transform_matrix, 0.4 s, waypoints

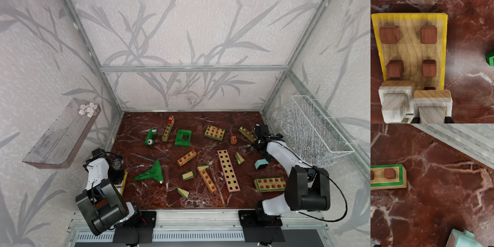R 316 -402 110, 28 -49 -83, -86 -50 1, 84. L 166 419 66, 1 0 -100, 0 -100 0, 19. Camera -116 56 886, 64 0 -77, -1 -100 -1
right matrix: 0.422 -0.863 0.276 0.316 -0.709 -0.505 -0.493 -0.402 0.565 0.012 -0.825 0.110; gripper: 0.084
left matrix: 1.000 0.003 0.011 0.166 0.003 -1.000 -0.004 0.419 0.011 0.004 -1.000 0.066; gripper: 0.019

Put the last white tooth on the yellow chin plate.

right matrix: 0.421 -0.863 0.278 0.316 -0.709 -0.505 -0.492 -0.402 0.565 0.010 -0.825 0.110; gripper: 0.083
left matrix: 0.999 -0.006 0.032 0.168 -0.006 -1.000 -0.006 0.419 0.032 0.006 -0.999 0.064; gripper: 0.000
